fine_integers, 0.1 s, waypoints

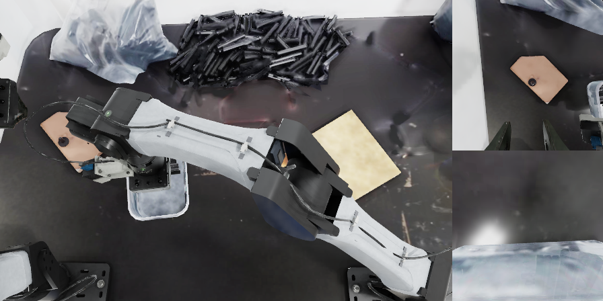R 197 138 18, 1 0 -100, 99 13 1, 0. L 251 349 177, 32 0 -95, -1 -100 0, 34. Camera -31 -12 706, 38 3 -92, 2 -100 -2
19702,13785,1837,20616,23526,106,0,25093,34866,17693,30989,-161,5150,3424

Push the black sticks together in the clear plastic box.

19371,13605,2773,20576,23569,164,0,25057,34846,17632,31017,-111,5075,3436
